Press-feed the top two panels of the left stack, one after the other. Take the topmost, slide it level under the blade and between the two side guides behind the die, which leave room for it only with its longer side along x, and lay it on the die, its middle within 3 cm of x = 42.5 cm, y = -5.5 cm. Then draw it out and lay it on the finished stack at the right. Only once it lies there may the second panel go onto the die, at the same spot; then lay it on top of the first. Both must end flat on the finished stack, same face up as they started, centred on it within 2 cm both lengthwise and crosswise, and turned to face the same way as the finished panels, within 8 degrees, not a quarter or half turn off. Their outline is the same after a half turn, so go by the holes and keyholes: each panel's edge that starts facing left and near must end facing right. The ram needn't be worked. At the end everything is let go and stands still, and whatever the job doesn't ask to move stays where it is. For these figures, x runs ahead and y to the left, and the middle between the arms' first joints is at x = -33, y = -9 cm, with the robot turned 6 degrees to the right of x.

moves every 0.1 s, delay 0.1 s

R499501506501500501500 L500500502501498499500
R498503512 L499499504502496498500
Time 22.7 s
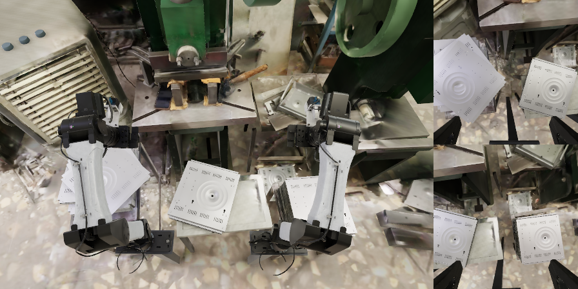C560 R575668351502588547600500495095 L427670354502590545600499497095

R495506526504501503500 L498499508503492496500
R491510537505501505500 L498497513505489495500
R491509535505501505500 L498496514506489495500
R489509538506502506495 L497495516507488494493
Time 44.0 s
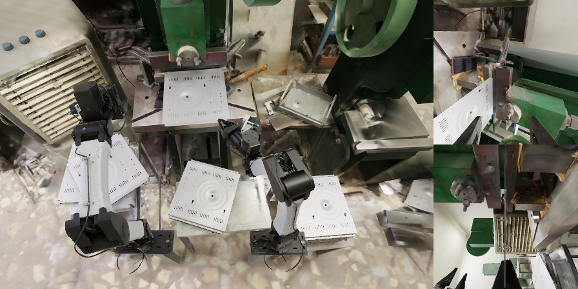C560 R507700396442501581502600501002 L419654391493540591492408539052

R495501531
R495500536
R495500540499499501498
R494500542 L504502507501501501500
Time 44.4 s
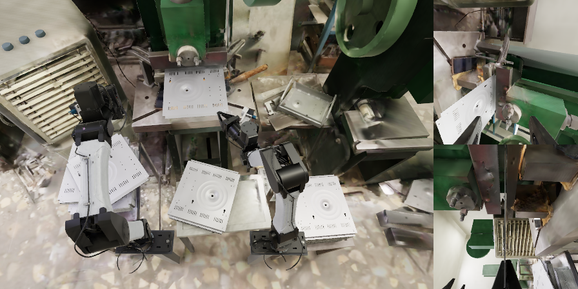C560 R506700407442501582502600501002 L419654391493540591492408539052

R494499544 L507504515502501502500
R495498530 L506504515
R495498526498498501498 L512510525503500503500
R497498526 L515514532505499504500
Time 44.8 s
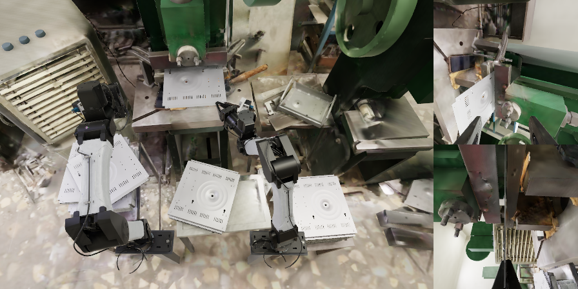C560 R505700418442500582502600501002 L422654393494538592493408538052

R496498532 L520516537506499504500
R496498531 L521516538507498504500
R496499527 L522511536509498504500
R496498525 L524509535511497504500
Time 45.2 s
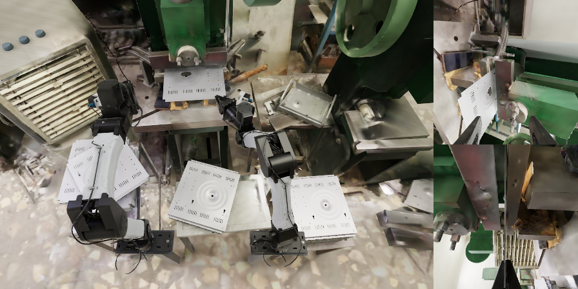C560 R504700427442500582502600501002 L430660402495536593498407536052

R496498518 L517505527509497503500
R496499513 L518506524509496502500
R496499509 L522507523510496502500
R496499509 L528512524510497502500
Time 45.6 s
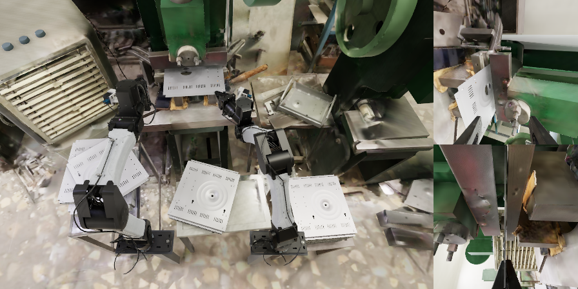C560 R504700433442500582502600500002 L438663409494529596501404529052

R496499507 L524513520508498501500
R497499505 L523512517508497501500
R497499503 L525510514509496500500
R498499502 L531512515510496500500
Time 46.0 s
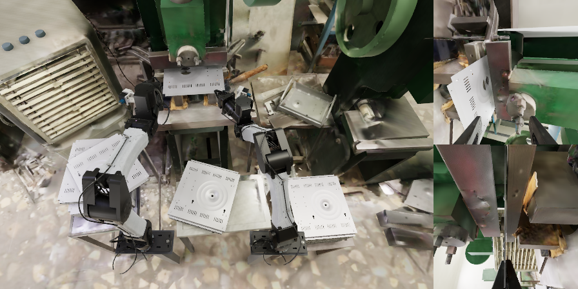C560 R504700434442501582501600500002 L448668414495523597504403523052

R497499502 L526513512508497500500
R497501502499498500540 L525514509508497499500
R498502502499498500540 L526513506509496499500
R498510500497499500540 L532515505509496498500
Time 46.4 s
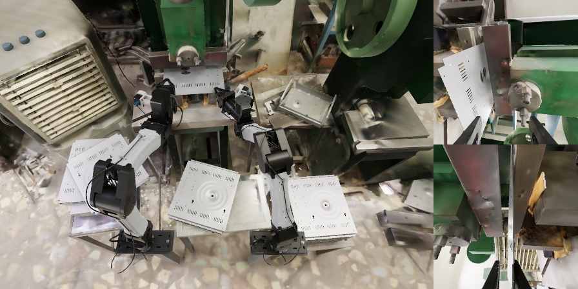C560 R503694435442494581500600507041 L459672417494515599504401515052

R499526499492499499516 L527514504507497499500
R499533499490499498509 L522514501506497498500
R499535499489499498500 L517511499506497498500
R499537499489499498500 L516511499506497498500
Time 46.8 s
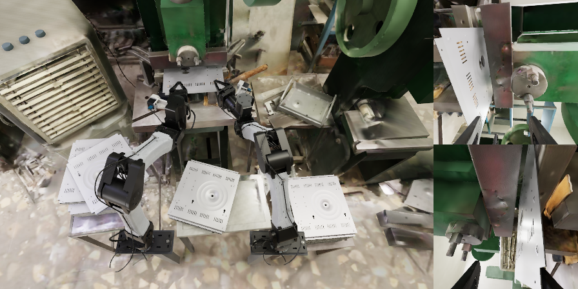C560 R503692435441491581499600510056 L469676417495510599504401510052

R499538499489499498500 L517514499505497498500
R499539499488499498500 L515514499504498498500
R499540499488500498500 L510512500503497498500
R499540499488500498500 L507510500502498499500
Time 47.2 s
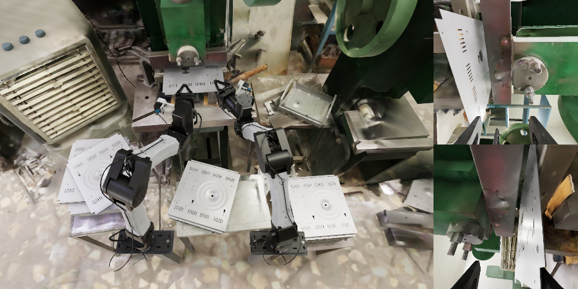C560 R503692435441491580499599511056 L475678416495505600503400506052

R499540499488500498500 L507510500502498499500
R499541499487500498500 L507512499
R499542499487500498500 L508515499
R499540499487500498500 L508516499500499500500
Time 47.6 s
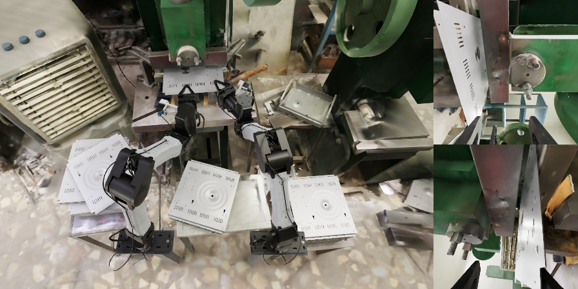C560 R503693435441491580499599510056 L477678415494503600501400503052

R499534499489500498500 L506514500
R499526499491500498500 L503513501
R499517499494500499500 L501512502
R499509500496500499500 L501512502
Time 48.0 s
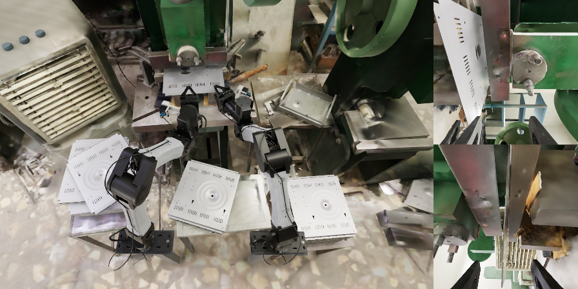C560 R503701435441499581500600502056 L478679415494502600501400502052

R499503500 L501512502
L501513502
L501512502
R500497500 L501507501
